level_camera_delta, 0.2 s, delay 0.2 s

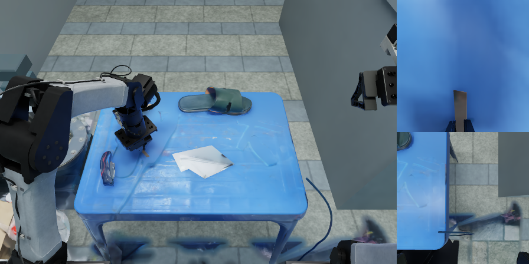R 353 382 357, 0 90 44, 100 -1 1, 92. L -172 679 439, 0 100 0, 76 0 65, 8. Camera 692, 0 81 59, 100 0 0

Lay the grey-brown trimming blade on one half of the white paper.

R500500500500500500500 L502467494497501502495
